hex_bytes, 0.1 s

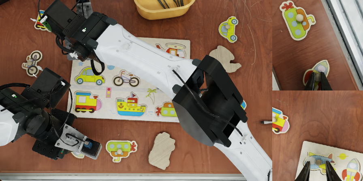R -107 814 376, -9 90 43, 99 3 16, 30. L -135 832 123, 39 91 -17, -39 -1 -92, 11. Camera 850, 1 96 30, 100 -1 0

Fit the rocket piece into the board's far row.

79C8967777E27C8874AD98377CA7A088A811840FFF
